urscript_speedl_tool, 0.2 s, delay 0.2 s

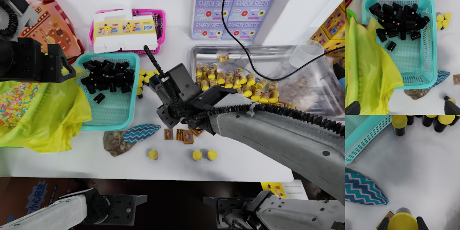R -26 453 241, -38 83 41, 74 0 67, 31. L -273 250 230, 1 88 47, 100 0 -2, 94. Camera 554, -1 90 44, 100 2 0

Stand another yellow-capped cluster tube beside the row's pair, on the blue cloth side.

speedl(in_tool([-0.099, -0.065, -0.067, 0.53, 0.02, -0.77]), a=5) # right
rq_move(186) # right
speedl(in_tool([0.000, 0.000, 0.000, 0.00, 0.00, 0.00]), a=5) # left
rq_move(0) # left
